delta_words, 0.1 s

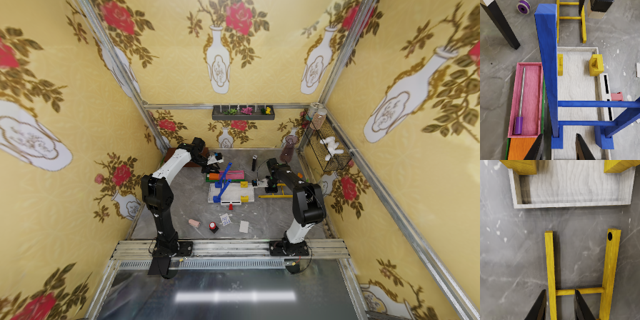R 167 812 443, -15 99 6, 3 -6 100, 27. L -140 689 510, 68 74 0, 2 -1 -100, 29. Camera 893, 0 76 65, 100 1 0

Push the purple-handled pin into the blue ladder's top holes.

R right 16 down 10 near 10 tipnear 3 ccw 2 tipright 8 close 1 L down 23 away 36 tipnear 1 tipleft 3 close 16
